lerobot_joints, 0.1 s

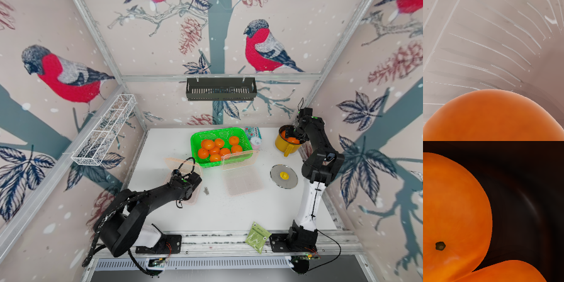R joints -14 137 134 -61 8 0, 542 -474 115, 36 -24 -90, -30 -94 13, 82. L joints -34 86 39 -47 -40 -49, 226 278 38, 31 55 -78, 30 -83 -47, 87. Camera -50 58 804, 64 0 -77, -1 -100 -1
{"right_j1.pos": -14.4, "right_j2.pos": 137.3, "right_j3.pos": 134.2, "right_j4.pos": -61.3, "right_j5.pos": 8.3, "right_j6.pos": -0.4, "right_grip.pos": 88, "left_j1.pos": -34.4, "left_j2.pos": 85.6, "left_j3.pos": 39.0, "left_j4.pos": -46.6, "left_j5.pos": -39.6, "left_j6.pos": -48.9, "left_grip.pos": 93}

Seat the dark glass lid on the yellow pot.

{"right_j1.pos": -14.1, "right_j2.pos": 137.0, "right_j3.pos": 141.7, "right_j4.pos": -69.4, "right_j5.pos": 8.8, "right_j6.pos": 0.0, "right_grip.pos": 88, "left_j1.pos": -34.1, "left_j2.pos": 86.2, "left_j3.pos": 38.8, "left_j4.pos": -44.7, "left_j5.pos": -39.7, "left_j6.pos": -47.2, "left_grip.pos": 87}
